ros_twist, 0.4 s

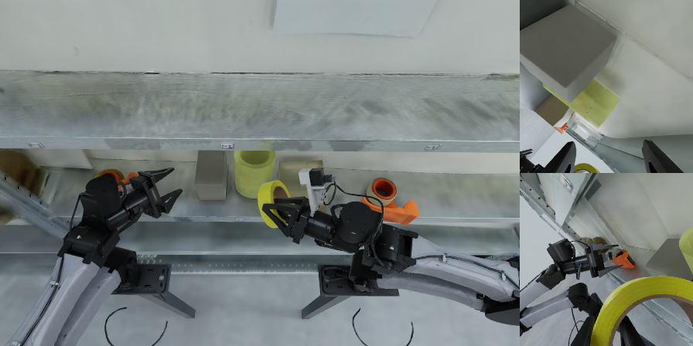R 103 -58 274, 43 89 -11, 66 -40 -64, 24. L 209 188 184, 71 -63 -31, 55 23 80, 60. Camera -165 -22 869, 51 -2 -86, 0 -100 2

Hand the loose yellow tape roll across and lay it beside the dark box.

right_twist: {linear: {x: -0.031, y: 0.028, z: 0.094}, angular: {x: 0.42, y: 0.07, z: 0.10}}
right_gripper: {position: 0.000}
left_twist: {linear: {x: -0.042, y: -0.088, z: 0.038}, angular: {x: 0.12, y: -0.30, z: -0.30}}
left_gripper: {position: 0.060}
